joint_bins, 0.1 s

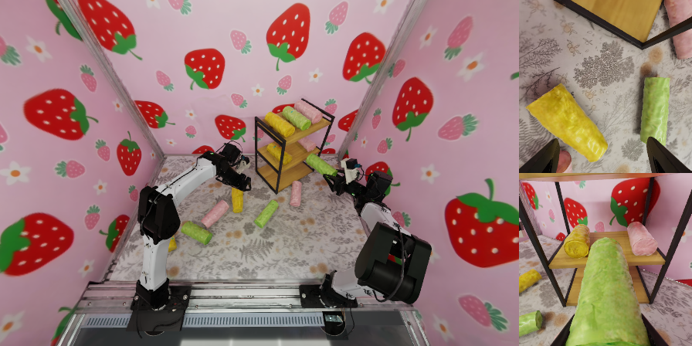R joints -28 88 51 14 -61 -19, 408 -360 231, 81 55 -20, 55 -83 -4, 44. L joints -29 125 114 -59 15 -1, 417 23 137, 16 -39 -91, -54 -81 25, 81. Camera -52 -56 799, 64 0 -77, -1 -100 0

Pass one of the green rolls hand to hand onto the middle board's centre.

128 128 128 129 128 128 44 126 133 133 125 115 109 222
